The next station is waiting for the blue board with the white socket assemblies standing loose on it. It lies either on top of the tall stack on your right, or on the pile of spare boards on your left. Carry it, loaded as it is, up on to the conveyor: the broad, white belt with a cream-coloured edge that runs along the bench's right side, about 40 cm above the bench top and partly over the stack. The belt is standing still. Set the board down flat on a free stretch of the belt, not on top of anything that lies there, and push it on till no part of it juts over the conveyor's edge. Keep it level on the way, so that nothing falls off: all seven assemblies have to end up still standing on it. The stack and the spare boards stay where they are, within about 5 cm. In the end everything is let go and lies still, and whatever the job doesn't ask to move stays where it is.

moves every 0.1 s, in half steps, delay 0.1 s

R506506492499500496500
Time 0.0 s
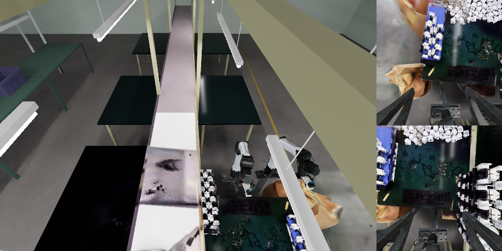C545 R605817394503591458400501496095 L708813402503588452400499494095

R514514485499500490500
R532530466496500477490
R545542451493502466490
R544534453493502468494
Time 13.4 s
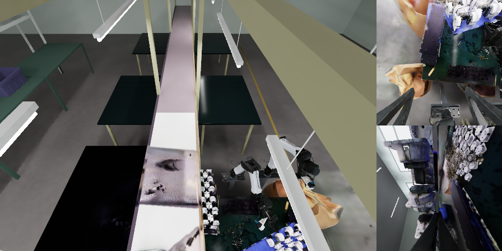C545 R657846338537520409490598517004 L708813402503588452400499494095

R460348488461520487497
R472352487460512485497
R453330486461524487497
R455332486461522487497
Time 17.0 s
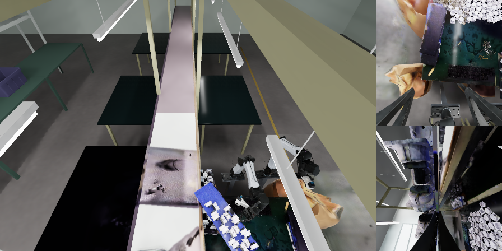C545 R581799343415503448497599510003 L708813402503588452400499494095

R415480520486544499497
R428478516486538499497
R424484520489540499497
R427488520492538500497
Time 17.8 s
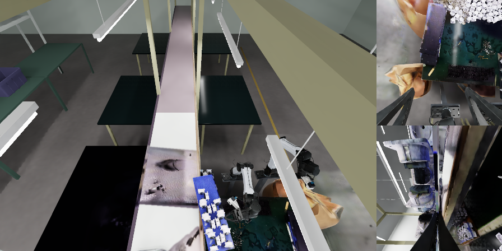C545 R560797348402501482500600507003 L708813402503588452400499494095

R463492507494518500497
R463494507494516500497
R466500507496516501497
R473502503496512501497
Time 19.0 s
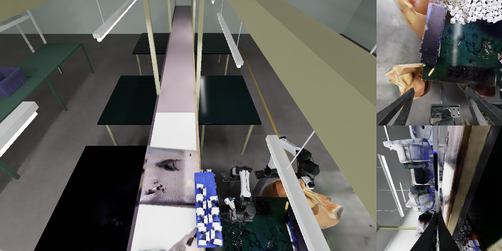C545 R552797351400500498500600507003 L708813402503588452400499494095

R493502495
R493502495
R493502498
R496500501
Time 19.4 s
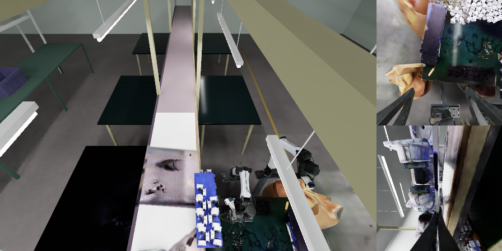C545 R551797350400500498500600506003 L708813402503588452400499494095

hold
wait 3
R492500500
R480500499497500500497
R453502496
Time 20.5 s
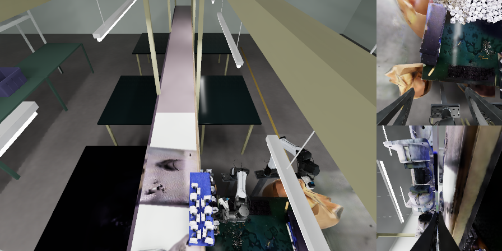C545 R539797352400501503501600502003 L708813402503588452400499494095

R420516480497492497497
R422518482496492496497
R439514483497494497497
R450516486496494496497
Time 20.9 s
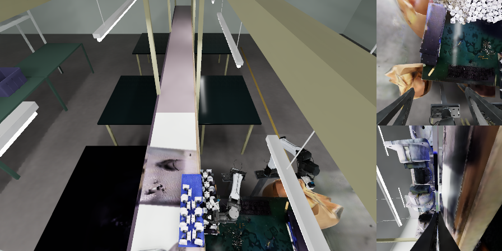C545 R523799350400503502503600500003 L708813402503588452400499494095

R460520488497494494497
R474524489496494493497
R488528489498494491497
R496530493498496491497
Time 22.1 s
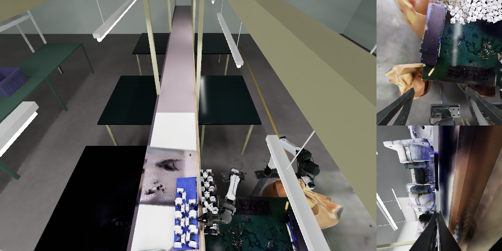C545 R518805349400510499510600498010 L708813402503588452400499494095

R500512497508490490500
R502520496515480481500
R502520496520472474500
R504518499524466470500
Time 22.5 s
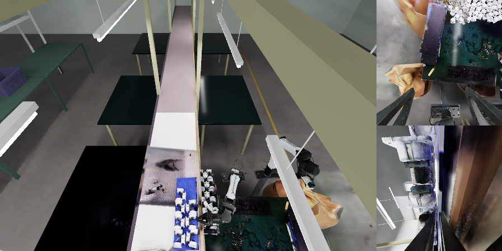C545 R518805348401514496514599501012 L708813402503588452400499494095

R507520502527464467500
R514522506529464466500
R519522507527466467500
R532518509523474474500
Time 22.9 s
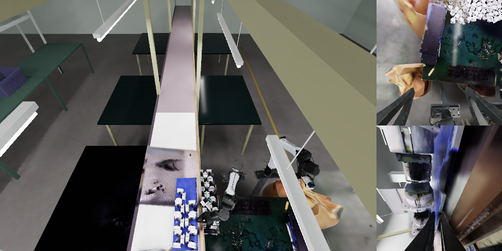C545 R517806347406528482526596513012 L708813402503588452400499494095

R543516509518482481500
R566504511515488489510
R580494511512492492511
R593486508510492493525
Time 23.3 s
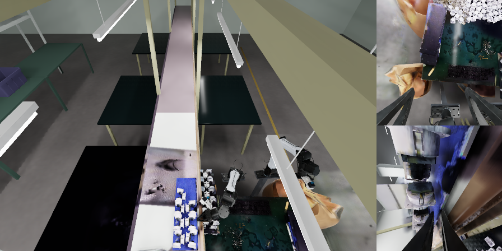C545 R521806348409535476531593518019 L708813402503588452400499494095

R587484508509494495519
R569486514509498498510
R551484518509502498500
R543480521506504500500
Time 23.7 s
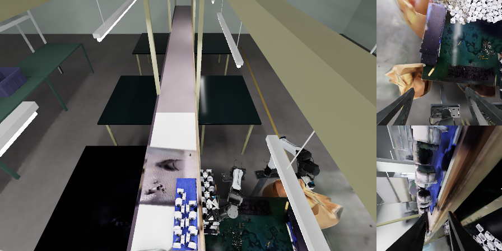C545 R533803346411538473532592522040 L708813402503588452400499494095

R530482519
R528504513508502500509
R526506511510502499509
R526502511507500499505
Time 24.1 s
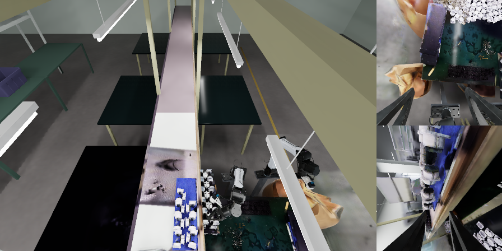C545 R536800347411537473532593520046 L708813402503588452400499494095

R529498511507500499500
R529498509507500499500
R528494510506500500500
R522498510506502500500
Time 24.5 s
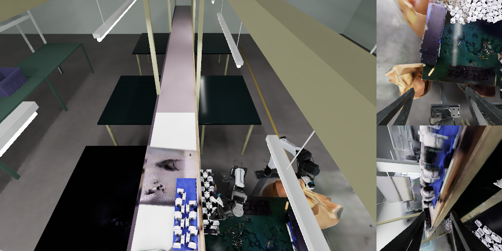C545 R539798347411537472532592520049 L708813402503588452400499494095

R517512507510502499500
R512512508510502499500
R510516505508502500500
R508528500513502499500
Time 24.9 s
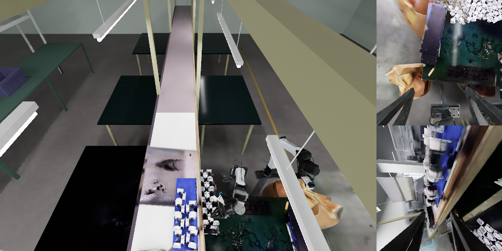C545 R540795349411536471532593518049 L708813402503588452400499494095

R510530499513500499500
R508518500508500500500
R504516499507500499500
hold
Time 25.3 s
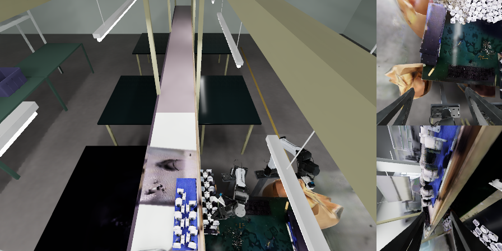C545 R541799348412538473533592523049 L708813402503588452400499494095

R500490503
R499496501
hold
R499504499
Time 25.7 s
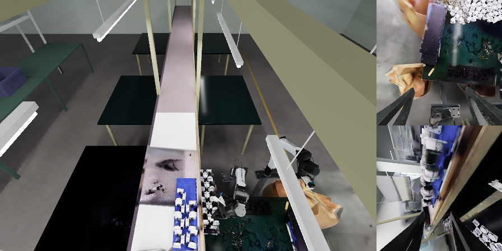C545 R542798349411538474532592523049 L708813402503588452400499494095

R499504499
R499504499
R499504499
R499504499
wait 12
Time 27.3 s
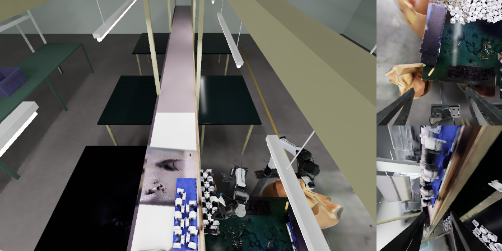C545 R542798348411538474533592523049 L708813402503588452400499494095

hold
hold
hold
hold
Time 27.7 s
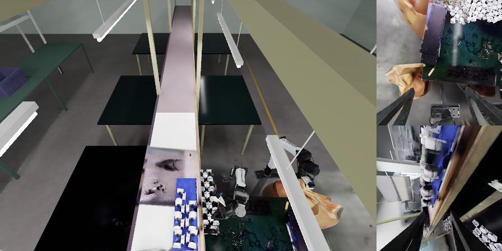C545 R542798348411538474533592523049 L708813402503588452400499494095

done
